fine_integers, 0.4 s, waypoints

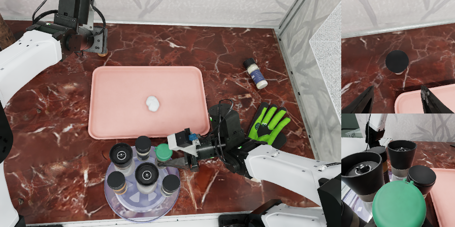R 179 -48 104, -9 95 -29, 100 10 0, 36. L 549 148 129, 69 -10 -72, -15 -99 0, 66. Camera 7 -1 711, 43 -11 -89, -6 -99 10
17858,-4755,10351,-13406,-14795,-9935,3596,54870,14764,12899,28542,-2122,11594,6559

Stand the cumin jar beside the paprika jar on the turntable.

17858,-4755,8751,-12785,-15066,-10108,0,57865,14587,10899,28460,-2285,11571,6564
